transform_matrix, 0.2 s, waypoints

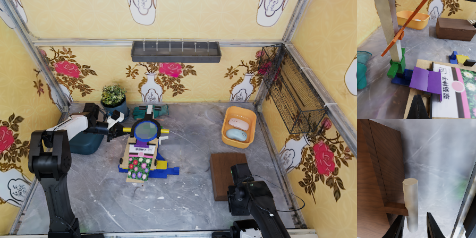R 127 -296 68, 17 0 -99, -99 1 -17, 30. L 438 151 134, 9 -92 -37, -99 -11 3, 0. Camera -133 -62 902, 64 -2 -76, -2 -100 1
right matrix: -0.010 -0.986 0.167 0.127 -1.000 0.009 -0.004 -0.296 0.003 -0.167 -0.986 0.068; gripper: 0.030
left matrix: 0.067 -0.993 0.092 0.438 -0.368 -0.111 -0.923 0.151 0.927 0.028 -0.373 0.134; gripper: 0.000

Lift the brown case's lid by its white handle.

right matrix: 0.003 -0.983 0.182 0.132 -1.000 -0.003 -0.001 -0.295 0.001 -0.182 -0.983 0.065; gripper: 0.031
left matrix: 0.065 -0.994 0.092 0.438 -0.368 -0.110 -0.923 0.151 0.927 0.026 -0.373 0.134
